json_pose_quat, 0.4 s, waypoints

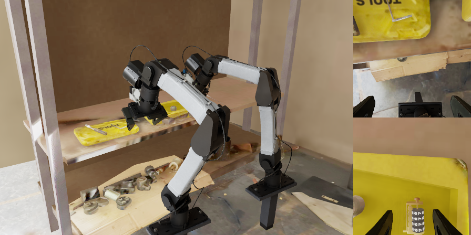R 407 -79 473, 57 10 -82, 19 -98 1, 51. L 187 257 512, 48 -2 -88, -2 -100 1, 92. Camera -717 660 932, 80 -48 -37, -51 -86 0
{"right": {"position": [0.407, -0.079, 0.473], "rotation": [0.024, -0.949, -0.090, -0.302], "gripper": 0.051}, "left": {"position": [0.187, 0.257, 0.512], "rotation": [0.008, 0.969, -0.007, 0.246], "gripper": 0.092}}

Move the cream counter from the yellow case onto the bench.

{"right": {"position": [0.404, -0.082, 0.456], "rotation": [0.028, -0.950, -0.101, -0.293], "gripper": 0.046}}
